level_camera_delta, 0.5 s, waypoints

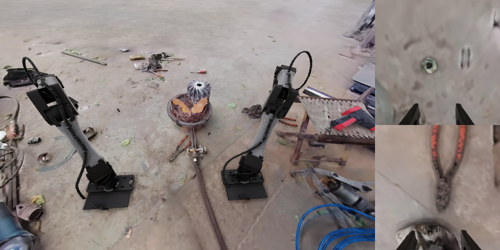R 574 610 700, 31 95 -2, -16 3 -99, 51. L -658 634 607, -21 97 11, 45 0 89, 42. Camera 715, 3 76 65, 100 -3 0

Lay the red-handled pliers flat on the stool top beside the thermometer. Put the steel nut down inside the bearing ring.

R511509493495509498499 L499504496498499499499
